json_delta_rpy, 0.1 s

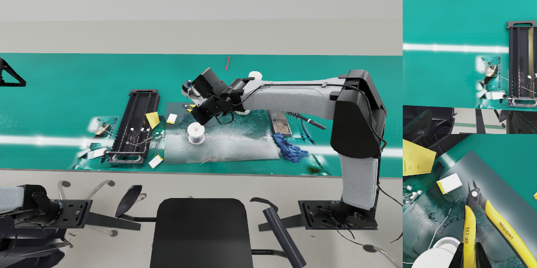R 344 -5 90, 40 43 -81, 74 -67 1, 16. L 274 493 310, 45 -1 -89, -1 -100 0, 95. Camera -67 -29 597, 53 1 -85, 1 -100 -1

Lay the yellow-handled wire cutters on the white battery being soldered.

{"right": {"position": {"x": 0.8, "y": 3.1, "z": 0.2}, "grip": 0.00}}
